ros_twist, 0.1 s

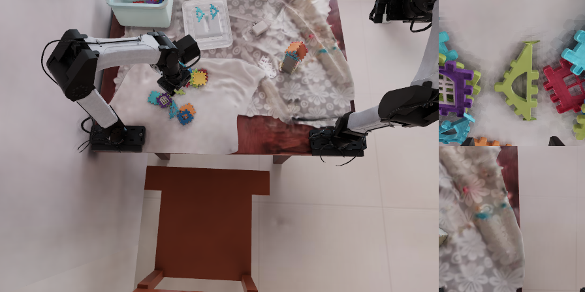R 280 -447 302, 46 -1 -89, 1 -100 2, 95. L 171 185 48, 0 0 -100, 76 -65 0, 53. Camera -272 11 917, 26 2 -97, 3 -100 -1

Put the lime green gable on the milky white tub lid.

right_twist: {linear: {x: 0.000, y: 0.000, z: 0.000}, angular: {x: 0.00, y: 0.00, z: 0.00}}
right_gripper: {position: 0.095}
left_twist: {linear: {x: -0.010, y: -0.016, z: -0.089}, angular: {x: 0.05, y: 0.00, z: 0.01}}
left_gripper: {position: 0.054}
